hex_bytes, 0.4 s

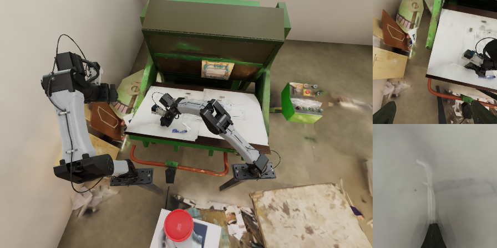R -164 915 470, -54 83 -12, 32 34 88, 1. L -345 542 412, -2 88 48, 100 0 5, 92. Camera 1021, -1 89 46, 100 1 0

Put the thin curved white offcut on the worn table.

75284081680377A842FFF800800800800800800000
